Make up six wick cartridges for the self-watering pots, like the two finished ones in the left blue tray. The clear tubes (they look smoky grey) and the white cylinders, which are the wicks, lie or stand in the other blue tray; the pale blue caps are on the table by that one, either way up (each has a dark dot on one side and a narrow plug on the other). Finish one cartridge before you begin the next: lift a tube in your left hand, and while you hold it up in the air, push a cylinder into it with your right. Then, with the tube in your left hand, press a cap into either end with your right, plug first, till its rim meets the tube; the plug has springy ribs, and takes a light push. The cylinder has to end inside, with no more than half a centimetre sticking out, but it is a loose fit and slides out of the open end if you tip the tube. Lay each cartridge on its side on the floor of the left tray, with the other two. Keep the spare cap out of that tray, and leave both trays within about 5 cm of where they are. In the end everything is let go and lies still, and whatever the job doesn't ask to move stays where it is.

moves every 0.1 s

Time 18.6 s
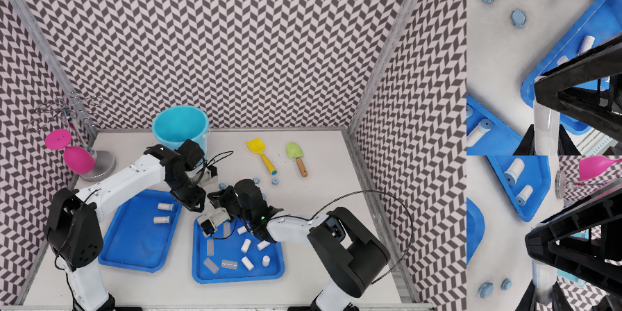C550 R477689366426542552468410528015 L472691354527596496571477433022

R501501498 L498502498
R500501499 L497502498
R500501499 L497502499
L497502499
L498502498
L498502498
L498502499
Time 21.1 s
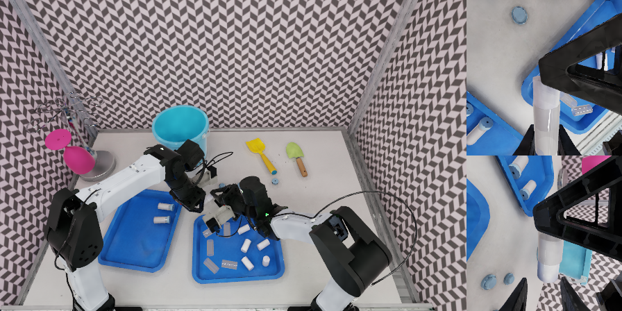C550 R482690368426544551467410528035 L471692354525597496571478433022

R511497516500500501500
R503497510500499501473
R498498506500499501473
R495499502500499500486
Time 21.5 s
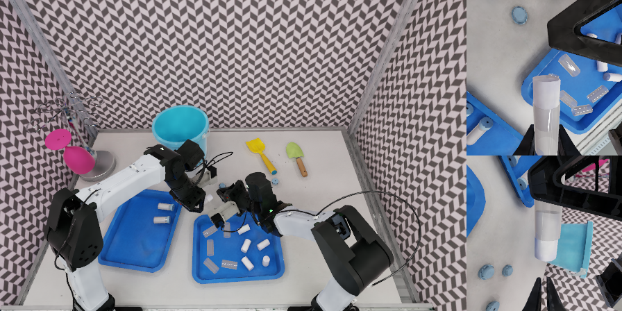C550 R484689371427543552467410528007 L471692354525597496571478433022

R495499502
R492499499500501500500
R490499497
R485500491
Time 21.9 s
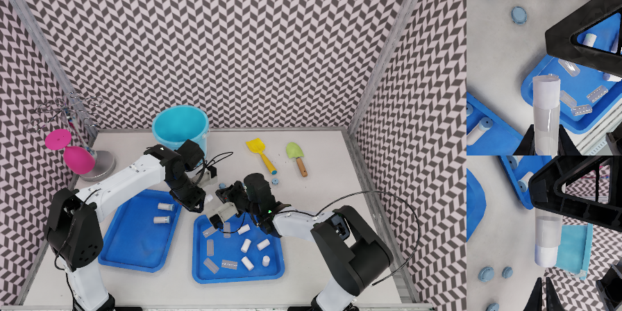C550 R483689370426543552467410528005 L472692353526597495571478433022

R483500488
R484499488499501501500
R487499488
R491500491499501501500
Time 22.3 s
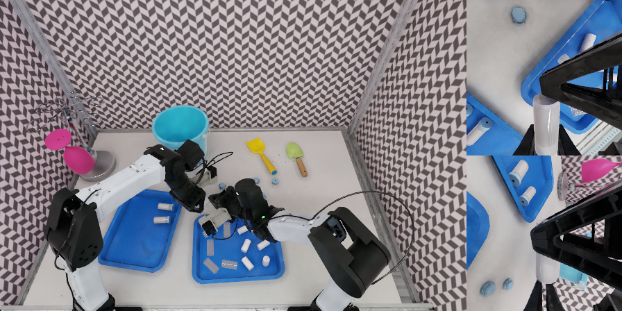C550 R478690365426544551465410528005 L471692353526597495571478433022

R492499492500500501500
R499502497498499500500
R503506498497497499500
R518516504492499494500 L502500501
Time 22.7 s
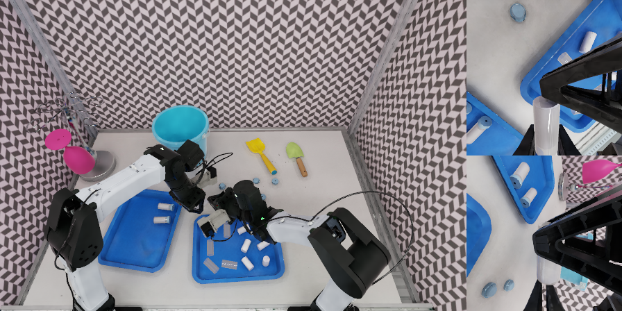C550 R478691364426545550465411528005 L471692353525597495571478433022

R531526508486501490500 L502500501501501499500
R545529512480505483537 L495501502502502501500
R550525512476508479537 L488501502503503502500
R549518508474508476520 L481502505507507505500
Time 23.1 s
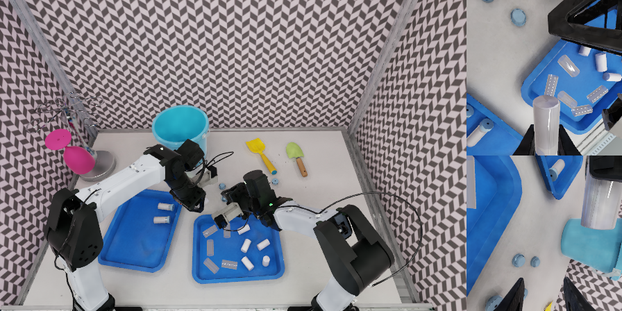C550 R491698371439564547455423546041 L471692354526596496570478432022

R549517503471509473500 L474502509511510508500
R552522497468510470500 L473501516518516512500
R555531492465511467500 L476500521524522515500
R559539490462512465500 L486499524531528517500
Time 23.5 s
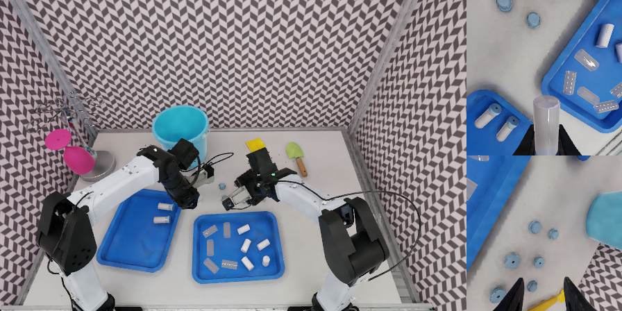C550 R504698377460585535447448567041 L465691358519598509560496420022

R561538489461512464500 L494497525536532518500
R556532497465512467500 L501494523540535516500
R550528502468511470500 L504491522542536514500
R540528501474509476500 L506487524544535509500
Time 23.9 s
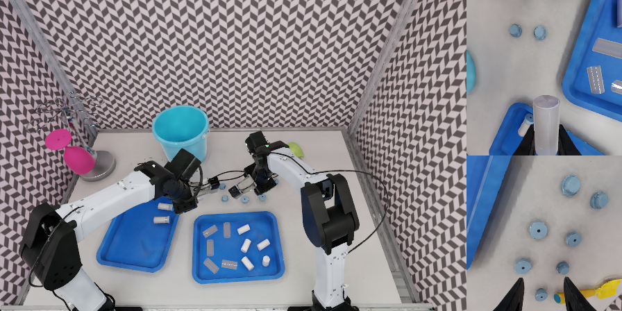C550 R517706384488598514447482583041 L465691361516592535528530409022

R532529498479507481500 L510482527545534505500
R524525488483505487500 L514478525547535500500
R517519486487503491500 L516475523549536497500
R512512487490502494500 L516471519550536492500
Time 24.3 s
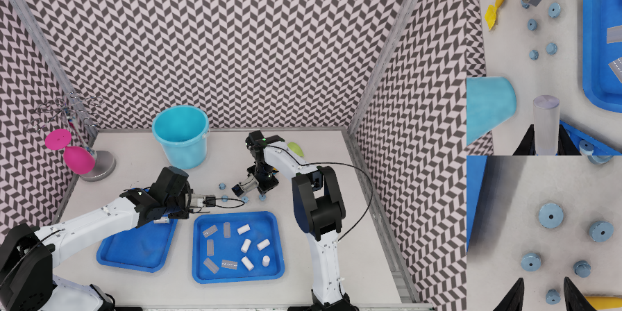C550 R522712384499600503449497586041 L466691364532574559497563423022

R509508489493502495500 L516466517551537487500
R508508491493502496500 L510469517548534484500
R507508492494502496500 L505472513546533483500
R507508491493502496500 L502481511538528485500
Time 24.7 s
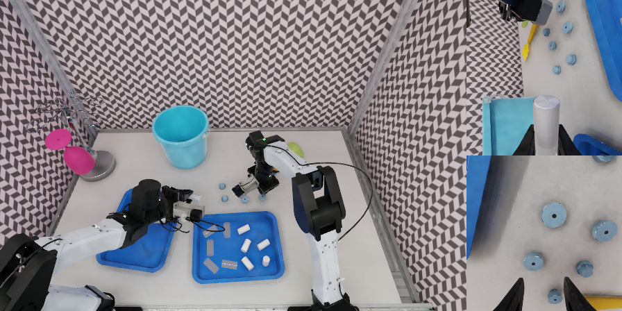C550 R523712384500600502449498586041 L464691368559544568489587453022

R507508492494502496500 L501491509531524488500
R506508493494501497500 L502497506522518491500
R504505494496501498500 L502500503515513494500
R502502497 L503495500511509495500
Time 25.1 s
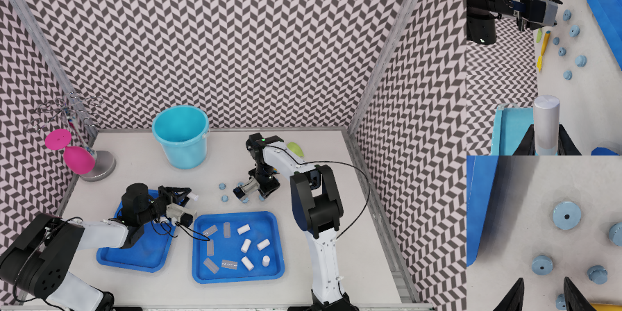C550 R524714382503600497450504587041 L463693371572528564490595469022

L503494498508506497500
L502497497505503498500
L500502497
L499505497
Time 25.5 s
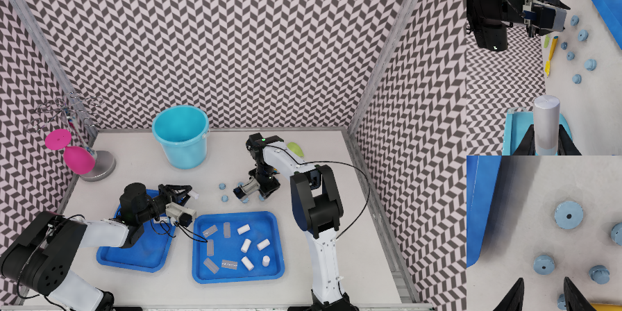C550 R525714382503600497450504587041 L464690371575522563492597475022

L499507497
L498507498
L499504500
hold
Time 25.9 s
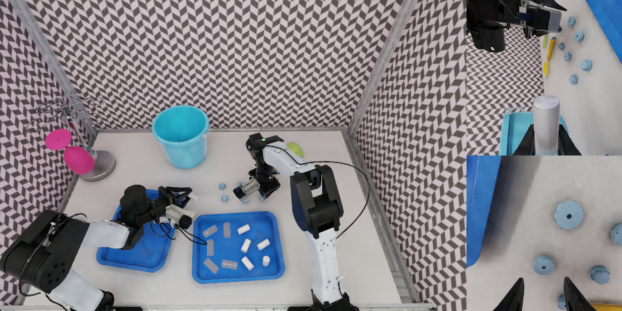C550 R525714382503600497450504587041 L464691370575523562491596475022

hold
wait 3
R499501503501500501500
R498503505502500501500
R498508505
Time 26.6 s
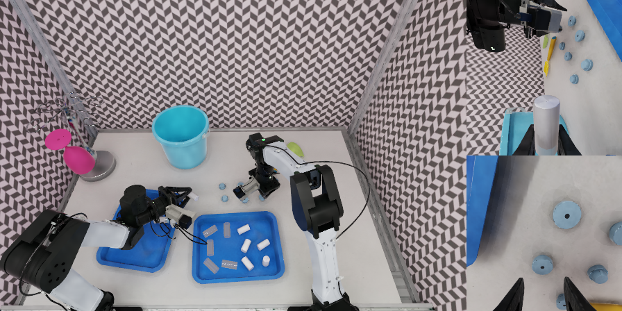C550 R524714382502600498450503587041 L464691370575523562492597475022

R499514503
R501520499
R503524495498500499500
R503521495
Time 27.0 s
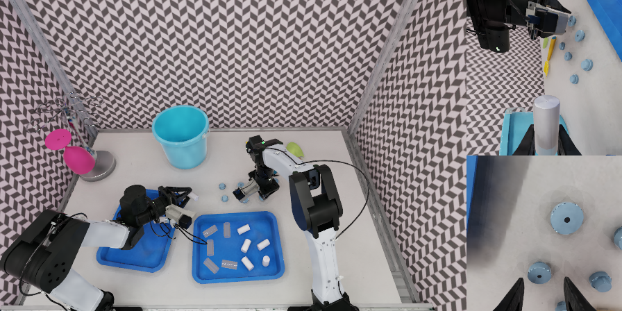C550 R524718383502600499450502587041 L464691370575523562492597475022

R503516496
R503510497
R503507497
R502505497
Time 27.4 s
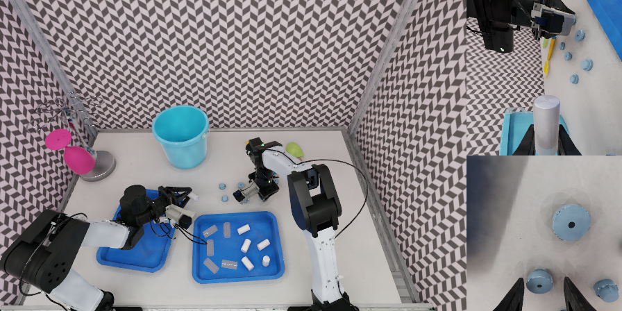C550 R524720383502600499450502587041 L464691370575523562492597475022

R503505497
R503505496
R503504497
R502503498
